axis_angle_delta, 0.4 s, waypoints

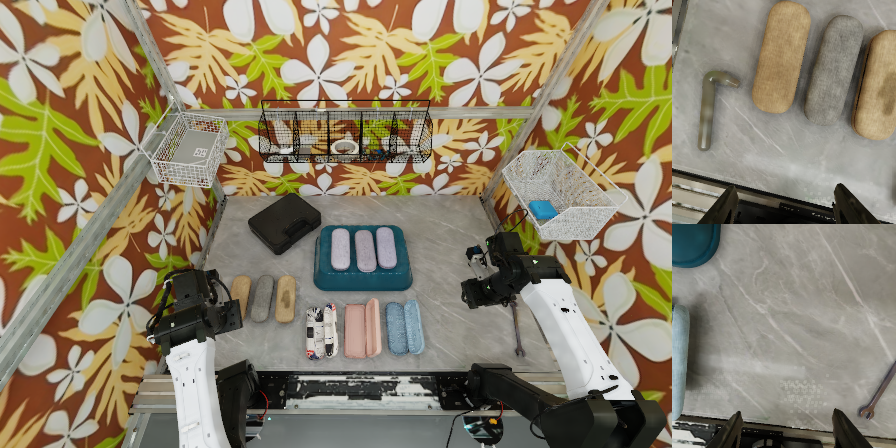R 202 -302 166, 22 2 -98, 15 -99 2, 58. L 146 354 169, 41 11 -91, 26 -96 0, 59. Camera -117 63 864, 64 1 -77, 0 -100 -1

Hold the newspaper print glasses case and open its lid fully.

right position: 0.7 0.7 0.3; rotation: 0.74 -0.47 0.48 2.2; gripper: 6.0
left gripper: 6.0
